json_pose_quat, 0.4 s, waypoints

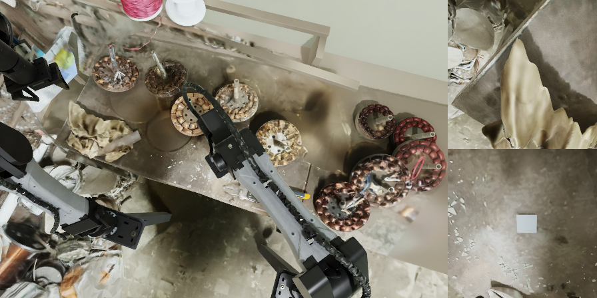R 275 35 96, 9 11 -99, 78 -62 0, 50. L 296 551 147, -2 -2 -100, 68 -74 0, 83. Camera 145 -1 762, 23 7 -97, 31 -95 1
{"right": {"position": [0.275, 0.035, 0.096], "rotation": [0.031, -0.898, -0.433, -0.067], "gripper": 0.050}, "left": {"position": [0.296, 0.551, 0.147], "rotation": [0.007, 0.932, 0.363, -0.012], "gripper": 0.083}}

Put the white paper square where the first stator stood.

{"right": {"position": [0.273, 0.030, 0.111], "rotation": [0.037, -0.898, -0.433, -0.073], "gripper": 0.049}, "left": {"rotation": [0.006, 0.932, 0.363, -0.009], "gripper": 0.084}}
